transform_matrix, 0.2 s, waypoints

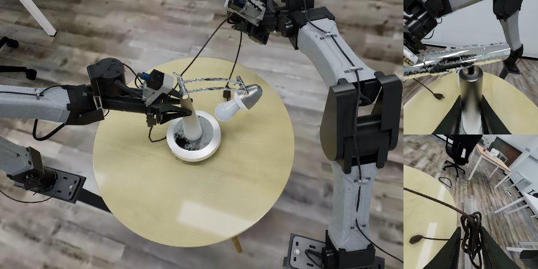R 506 -57 210, 31 84 -44, 89 -10 44, 34. L 235 4 196, 21 -94 -26, -98 -22 0, 31. Camera -61 -193 774, 37 22 -90, 27 -95 -13
right matrix: -0.322 0.893 0.313 0.506 0.531 -0.103 0.841 -0.057 0.783 0.438 -0.441 0.210; gripper: 0.034
left matrix: 0.058 -0.976 0.208 0.235 -0.257 -0.216 -0.942 0.004 0.965 0.001 -0.263 0.196; gripper: 0.031

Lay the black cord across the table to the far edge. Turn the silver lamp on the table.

right matrix: -0.372 0.842 0.390 0.509 0.571 -0.124 0.811 -0.077 0.732 0.525 -0.435 0.229; gripper: 0.006
left matrix: -0.009 -0.995 -0.101 0.211 -0.255 0.100 -0.962 -0.005 0.967 0.017 -0.255 0.187; gripper: 0.017
